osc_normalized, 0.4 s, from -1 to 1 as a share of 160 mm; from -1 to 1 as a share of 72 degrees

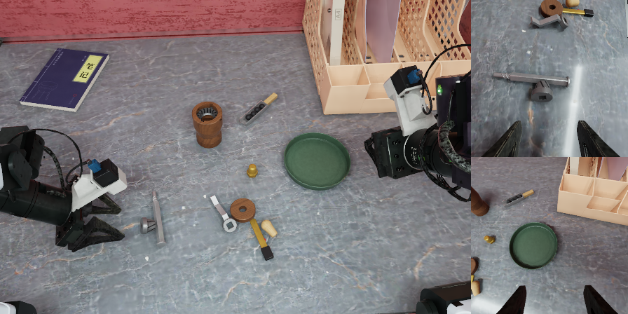R 267 -257 174, 67 18 -72, 26 -97 0, 56. L 204 195 57, 3 -72 -70, -96 -22 19, 57. Camera -117 4 714, 56 -3 -83, -5 -100 0

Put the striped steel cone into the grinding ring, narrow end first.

[0.000, 0.000, 0.000, 0.000, 0.000, 0.000, -0.22, 0.014, -0.111, -0.087, 0.013, -0.095, -0.031, -0.20]
